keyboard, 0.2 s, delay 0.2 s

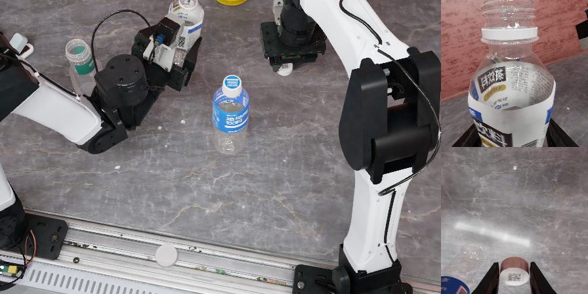R 122 715 520, -2 100 9, 99 1 10, 29. L -68 691 567, 44 3 90, 87 22 -43, 62. Camera 847, 1 90 44, 100 -1 0

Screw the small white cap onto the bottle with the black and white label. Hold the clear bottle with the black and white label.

R> a15 r25 w2 i5 q19 l2 x10 L> d3 f15 s4 i2 e3 j4 x18
